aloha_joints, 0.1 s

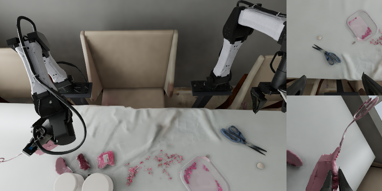R joints 24 95 77 -66 54 41, 342 -398 184, 38 -71 -59, -47 -70 54, 9. L joints 12 77 99 -84 7 12, 278 440 312, 50 0 -87, -2 -100 -1, 92. Camera 499 1 842, -47 1 -88, 2 100 0
[0.211, 1.344, 1.734, -1.459, 0.118, 0.212, 1.00, 0.415, 1.665, 1.337, -1.148, 0.948, 0.722, 0.10]

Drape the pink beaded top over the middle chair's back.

[0.211, 1.344, 1.734, -1.459, 0.118, 0.212, 1.00, 0.580, 1.471, 1.299, -0.985, 0.998, 0.348, 0.00]
